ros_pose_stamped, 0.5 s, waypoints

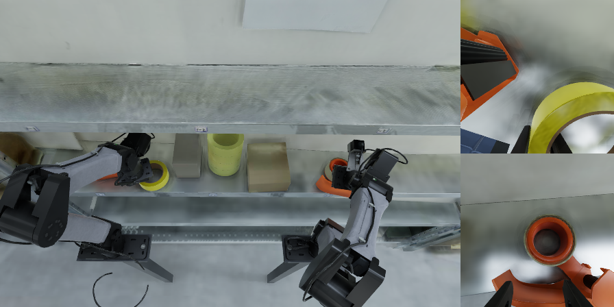R 213 -399 107, 60 -9 -79, -13 -99 1, 51. L 229 271 28, 22 10 -97, 35 -94 -2, 19. Camera -165 -22 869, 51 -2 -86, 0 -100 2
right_pose: {position: {x: 0.2132, y: -0.3987, z: 0.1074}, orientation: {x: 0.945, y: -0.060, z: 0.320, w: 0.025}}
right_gripper: {position: 0.0507}
left_pose: {position: {x: 0.2290, y: 0.2706, z: 0.0283}, orientation: {x: -0.977, y: -0.176, z: -0.118, w: 0.031}}
left_gripper: {position: 0.0192}

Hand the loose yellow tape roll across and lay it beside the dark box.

right_pose: {position: {x: 0.2676, y: -0.4015, z: 0.0911}, orientation: {x: 0.950, y: -0.072, z: 0.302, w: 0.024}}
right_gripper: {position: 0.0494}
left_pose: {position: {x: 0.2368, y: 0.2681, z: 0.0185}, orientation: {x: -0.976, y: -0.173, z: -0.134, w: 0.017}}
left_gripper: {position: 0.0000}
